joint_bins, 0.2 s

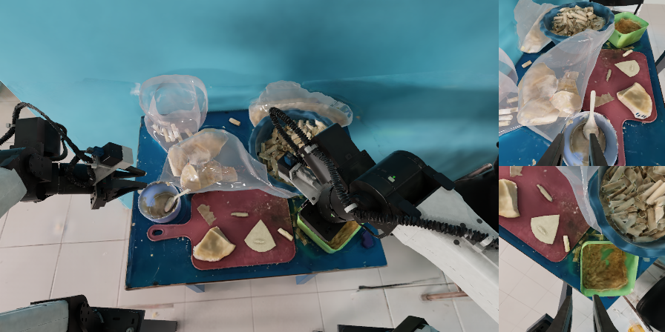R joints 39 80 73 -69 2 -11, 225 -133 188, 21 14 -97, 76 -65 8, 20. L joints 11 80 51 -48 57 78, 278 221 165, 29 -79 -53, -95 -31 -5, 23. Camera 29 -20 735, 46 3 -89, 6 -100 0

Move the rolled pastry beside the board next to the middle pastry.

136 138 121 140 128 124 50 140 122 144 103 120 132 65
